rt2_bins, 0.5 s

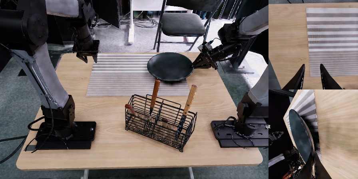R 298 -197 55, 11 72 -69, -14 -67 -73, 6. L 310 262 83, 16 -1 -99, -2 -100 1, 40. Camera -284 80 552, 67 -1 -75, -1 -100 1

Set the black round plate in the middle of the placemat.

0 134 172 128 130 128 142 255 102 109 145 120 115 119 148
